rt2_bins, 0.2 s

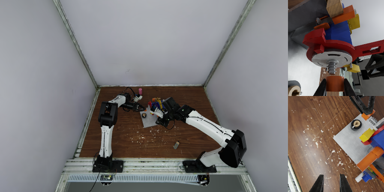R 245 -33 188, 20 50 -84, 88 -47 -7, 26. L 387 64 118, -20 -97 -16, -38 -7 92, 27. Camera -130 49 910, 64 2 -77, 0 -100 -2

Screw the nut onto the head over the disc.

0 128 128 128 128 128 128 185 128 128 128 128 128 128 218
